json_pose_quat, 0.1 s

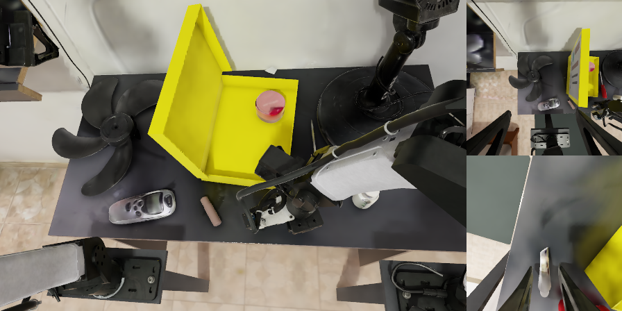R 148 -41 21, -4 15 -99, 94 35 1, 35. L 273 346 423, 50 -2 -86, -2 -100 1, 92. Camera -13 -2 715, 40 13 -91, 6 -99 -12
{"right": {"position": [0.148, -0.041, 0.021], "rotation": [0.060, -0.570, -0.818, -0.050], "gripper": 0.035}, "left": {"position": [0.273, 0.346, 0.423], "rotation": [0.006, 0.966, -0.008, 0.260], "gripper": 0.092}}

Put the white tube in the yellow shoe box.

{"right": {"position": [0.144, -0.048, 0.016], "rotation": [0.060, -0.574, -0.816, -0.037], "gripper": 0.029}, "left": {"rotation": [0.006, 0.965, -0.008, 0.261]}}
